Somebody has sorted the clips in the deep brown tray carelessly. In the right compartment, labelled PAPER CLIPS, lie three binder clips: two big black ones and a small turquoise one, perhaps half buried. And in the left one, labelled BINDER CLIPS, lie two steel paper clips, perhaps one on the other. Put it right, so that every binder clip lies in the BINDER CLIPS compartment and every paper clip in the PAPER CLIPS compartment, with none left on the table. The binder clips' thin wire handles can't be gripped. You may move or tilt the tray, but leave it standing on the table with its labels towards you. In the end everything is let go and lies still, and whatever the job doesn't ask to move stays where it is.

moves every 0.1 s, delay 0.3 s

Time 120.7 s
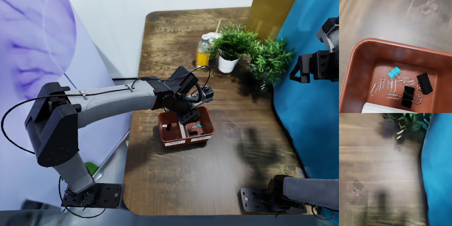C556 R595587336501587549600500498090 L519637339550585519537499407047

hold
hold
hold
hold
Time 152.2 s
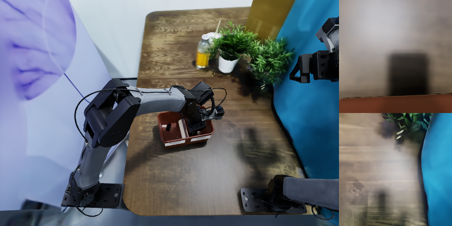C556 R595587336501587549600500498090 L528664339537593504515498401021

L500503500
L500503500
L500503500
L500503500
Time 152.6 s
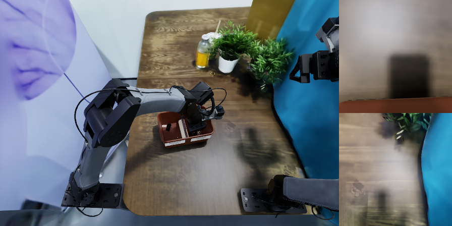C556 R595587336501587549600500498090 L529664340537593504515498401021

L500503499
L500503500
L499502499
L499502499
L499503499
L499502499
L499502499
L499502499
L499502499
L499502499
L499502499500500501495
L499502499500500501495
L499502499499500501494
L500502498499500500494
L500502498499500500495
L500502497498500500495
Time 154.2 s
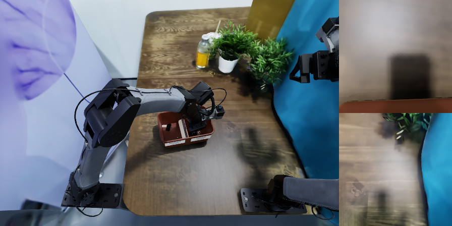C556 R595587336501587549600500498090 L529664340537593505515500401016

L500502497498500500495
L500502497498500500495
L500502497498500500495
L500501497498500500495
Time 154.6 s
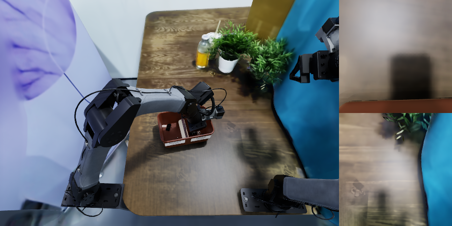C556 R595587336501587549600500498090 L529664340537593506516500401010

L500501497498500500507
L500501498
L500501498
hold
